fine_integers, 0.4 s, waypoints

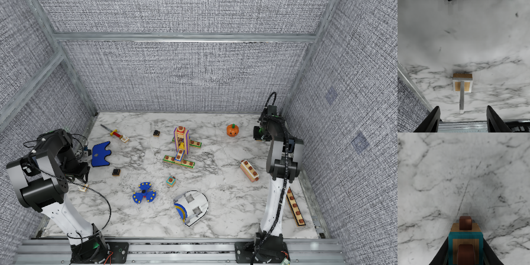R 538 -399 26, 39 -4 -92, -12 -99 -1, 31. L 267 459 66, -20 3 -98, -14 -99 0, 56. Camera -128 -60 869, 64 -1 -77, 0 -100 1
53767,-39875,2637,30573,-1931,6170,3091,26699,45940,6606,-31016,2141,3151,5562

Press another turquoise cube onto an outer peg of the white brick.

49375,-37037,7931,29958,-5698,5564,0,26698,45939,6603,-31017,2141,3152,5588
